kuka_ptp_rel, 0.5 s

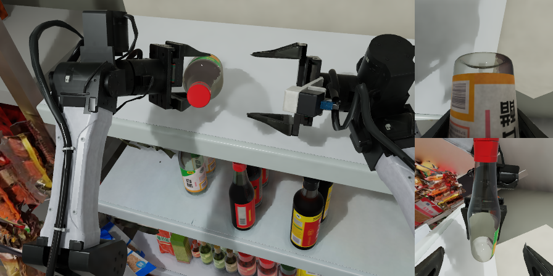R joints 13 68 78 2 -71 -50, 230 -10 491, 8 99 8, 46 -10 88, 92. L joints -4 82 120 -70 43 -84, 296 91 467, 58 -72 -39, 46 -11 88, 65. Camera -251 -21 867, 69 15 -71, 11 -99 -11

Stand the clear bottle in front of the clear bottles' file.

R: PTP_REL {A1 -0.06, A2 0.12, A3 0.20, A4 0.00, A5 -0.48, A6 0.04}
L: PTP_REL {A1 0.01, A2 0.13, A3 0.38, A4 -0.31, A5 0.06, A6 0.14}
L: GRIP(24.4)
